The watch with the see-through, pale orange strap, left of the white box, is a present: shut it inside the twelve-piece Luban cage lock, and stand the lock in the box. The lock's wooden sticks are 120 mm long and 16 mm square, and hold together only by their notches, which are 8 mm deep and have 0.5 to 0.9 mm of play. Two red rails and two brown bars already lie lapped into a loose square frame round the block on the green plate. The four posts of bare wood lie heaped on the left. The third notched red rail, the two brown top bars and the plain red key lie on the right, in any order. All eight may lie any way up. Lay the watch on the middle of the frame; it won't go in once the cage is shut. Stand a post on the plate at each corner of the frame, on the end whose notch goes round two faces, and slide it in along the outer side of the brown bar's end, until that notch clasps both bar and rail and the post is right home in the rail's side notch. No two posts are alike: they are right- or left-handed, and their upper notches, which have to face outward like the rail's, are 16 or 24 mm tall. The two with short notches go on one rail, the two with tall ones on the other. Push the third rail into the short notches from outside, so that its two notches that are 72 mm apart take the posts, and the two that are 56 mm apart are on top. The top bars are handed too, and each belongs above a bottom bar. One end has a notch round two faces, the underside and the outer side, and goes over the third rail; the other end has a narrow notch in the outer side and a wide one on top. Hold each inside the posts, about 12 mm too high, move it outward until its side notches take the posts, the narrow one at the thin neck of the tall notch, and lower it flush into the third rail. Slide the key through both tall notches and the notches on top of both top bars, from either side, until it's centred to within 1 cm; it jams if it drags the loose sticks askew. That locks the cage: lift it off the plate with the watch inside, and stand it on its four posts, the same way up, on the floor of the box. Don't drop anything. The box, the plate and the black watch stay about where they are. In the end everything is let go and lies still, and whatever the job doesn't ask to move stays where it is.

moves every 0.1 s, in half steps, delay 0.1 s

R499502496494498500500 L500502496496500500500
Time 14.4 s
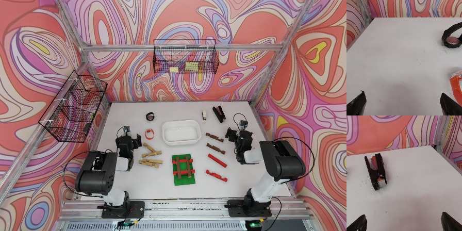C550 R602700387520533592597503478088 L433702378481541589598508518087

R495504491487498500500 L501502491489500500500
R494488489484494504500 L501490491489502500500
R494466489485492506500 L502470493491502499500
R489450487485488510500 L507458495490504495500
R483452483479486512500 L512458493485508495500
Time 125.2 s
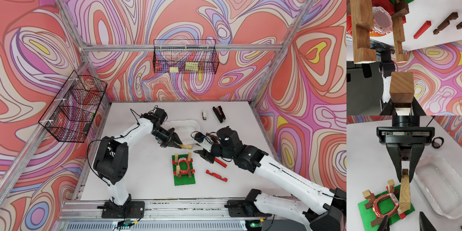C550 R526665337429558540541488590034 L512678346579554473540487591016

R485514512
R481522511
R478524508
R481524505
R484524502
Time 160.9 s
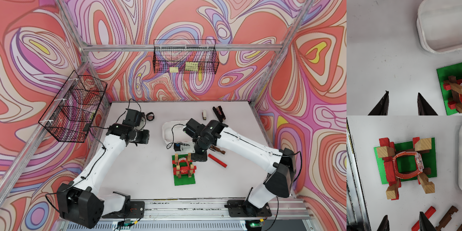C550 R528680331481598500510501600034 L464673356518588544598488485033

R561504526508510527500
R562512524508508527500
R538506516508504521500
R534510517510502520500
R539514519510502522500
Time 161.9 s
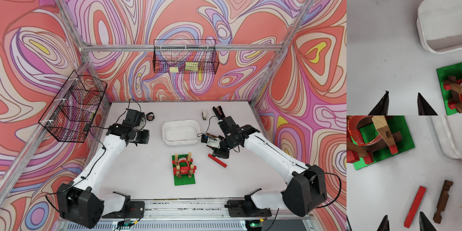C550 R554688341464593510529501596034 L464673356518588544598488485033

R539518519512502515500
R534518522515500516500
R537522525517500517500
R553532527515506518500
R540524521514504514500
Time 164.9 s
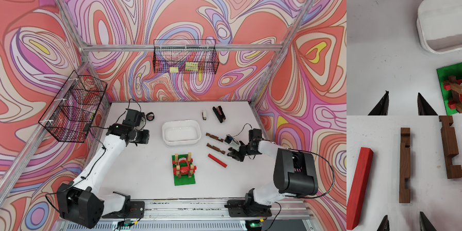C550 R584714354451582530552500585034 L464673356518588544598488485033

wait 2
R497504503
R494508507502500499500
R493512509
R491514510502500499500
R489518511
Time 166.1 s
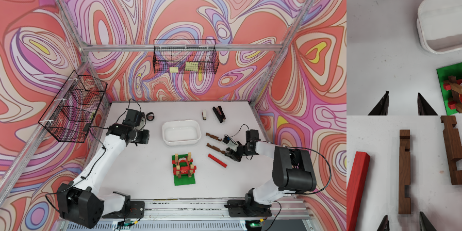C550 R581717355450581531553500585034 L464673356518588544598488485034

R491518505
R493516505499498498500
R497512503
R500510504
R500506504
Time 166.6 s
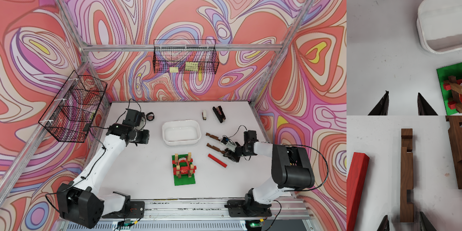C550 R580720356450581530553501585034 L464673356518588544598488485034

R500504504
R500504504
R500504504
R500502504
hold
R501500504
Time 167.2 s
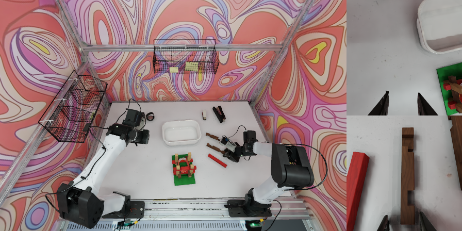C550 R579720356449581530552502585034 L464673356518588544598488485034

R504500505
R503500503
R503498503
R501498504
R501498504501500497466
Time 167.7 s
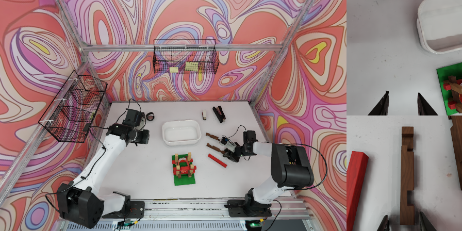C550 R579720356450581530552501585034 L464673356518588544598488485034

R501498502502500499466
R501498502500500500487
R501498502500500500486
R501498502500500500486
hold
hold
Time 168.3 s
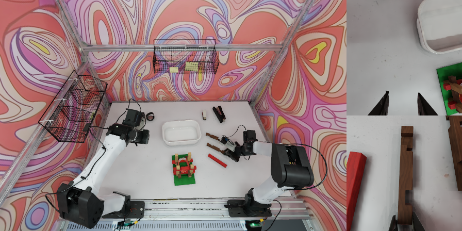C550 R580720356451582530552500585015 L464673356518588544598488485034

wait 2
R498490488494502500490
R496478478490502502490
R501450487490508502490
R506424500494516500490
R496400506497528499490
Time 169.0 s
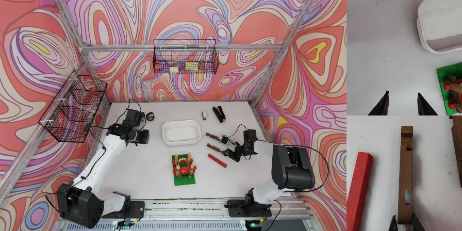C550 R580717355451583528553504585015 L464673356518588544598488485034

R484390502499540498490
R464404484496546500490
R458418473494552500490
R454436468492554501490
R451444467494558502490
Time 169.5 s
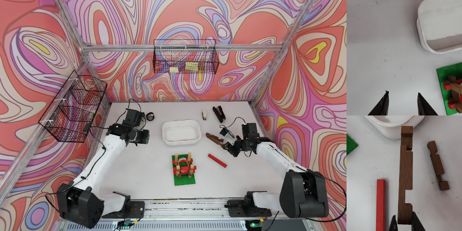C550 R572697354458583538568500574015 L464673356518588544598488485034

R451450467496558501490
R454454468501558502490
R477466483501550502490
R477464485503548503490
R468462484505548502490
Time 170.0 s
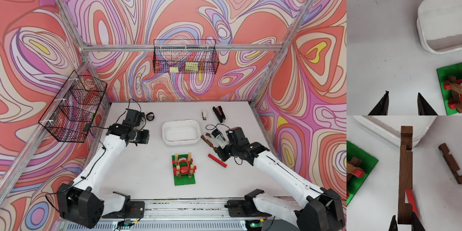C550 R559690345468584543582501557015 L464673356518588544598488485034

R467462487510538503490
R464462484510540505490
R465464481510544505490
R466466483510538505490
R461470482508538505490
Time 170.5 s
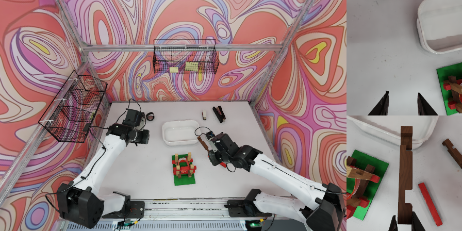C550 R546685337475584548590501545015 L464673356518588544598488485034

R463476480508542504490
R463478482508536504490
R462478478508538504490
R461480476508540504490
R461480476508534504490
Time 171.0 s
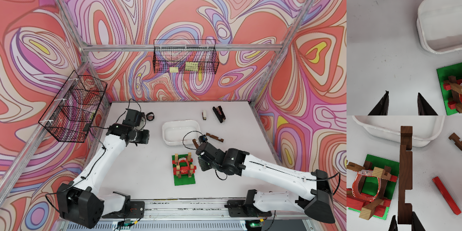C550 R537683330483584551595500533015 L464673356518588544598488485034

R459484477508534505490
R462488478510534505490
R463488480510532505490
R467492485510528505490
R476494492510524505490
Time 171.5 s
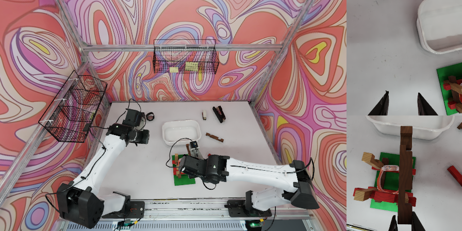C550 R525682322488585552598500521015 L464673356518588544598488485034

R479494495510520503490
R482494498510518503490
R485494501510514503490
R493492505510512503490
R498496507511510500490
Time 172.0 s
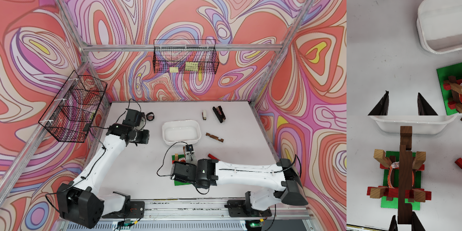C550 R519683318491584553599502513015 L464673356518588544598488485034

R500500506510510498490
R500506506510508498490
R500508506510508498490
R501504508510506498490
R502502510510506498490
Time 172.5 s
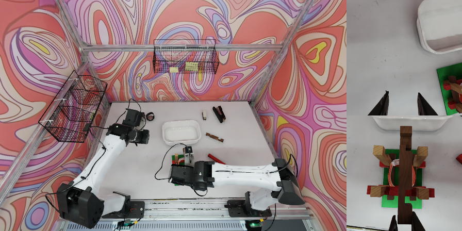C550 R518685317493584553599501511015 L464673356518588544598488485034

R502498512510506498490
R502496512511504500490
R502494512511504500490
R504494511511504500490
R504494509508504499490
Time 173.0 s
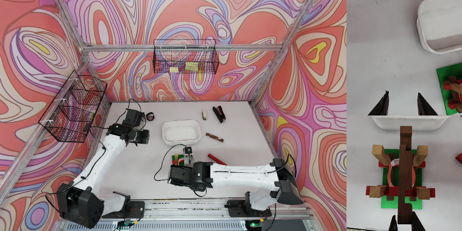C550 R518686317494584554600501510015 L464673356518588544598488485034

R503498507506502500490
R502500506
hold
hold
R504504499
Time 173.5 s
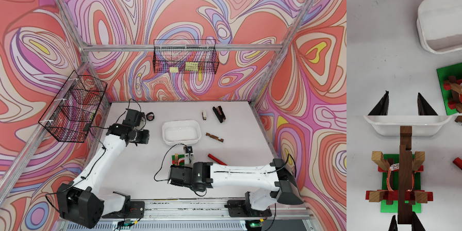C550 R519685319495582557600500508015 L464673356518588544598488485034

R504504499
hold
hold
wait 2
R497508499499498503490
R493516498500496504490
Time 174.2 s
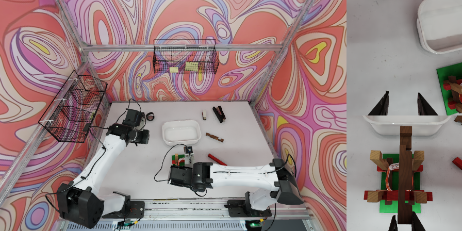C550 R519685319495582557600500508015 L464673356518588544598488485034

R495526498500496504490
R494526496500494504490
R496524495500494504490
R496522495500494504490
R494512496500496504490
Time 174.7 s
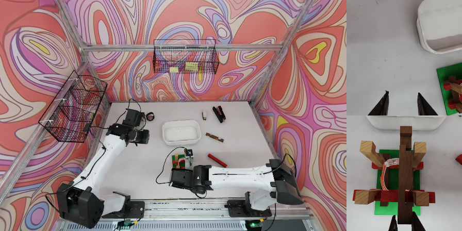C550 R520692318496582557600499509015 L464673356518588544598488485034

R492506496500496504490
R492502496
R495504498
R497504499
R497504499
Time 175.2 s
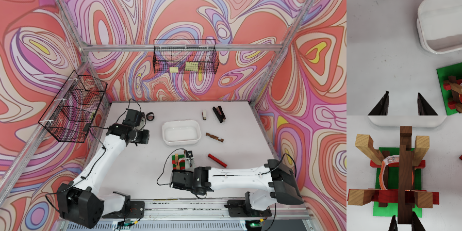C550 R520695318495582557599500510015 L464673356518588544598488485034

R499504498
R501502504
R503496507499500503490
R503494507
R502492506
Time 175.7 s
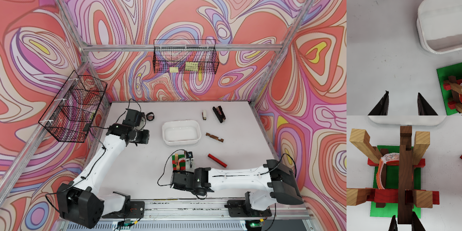C550 R521696318495582558599499511015 L464673356518588544598488485034

R501492504
R501492504
R501492504
R501492504
R501492502
R500496500
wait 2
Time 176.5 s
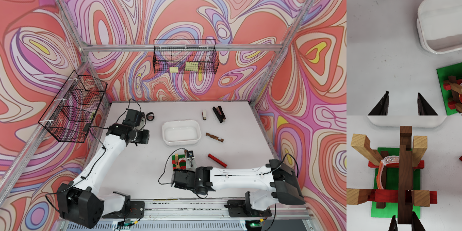C550 R521695319493581558599500511015 L464673356518588544598488485034

hold
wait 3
R503498501
hold
R504498500
R504498500
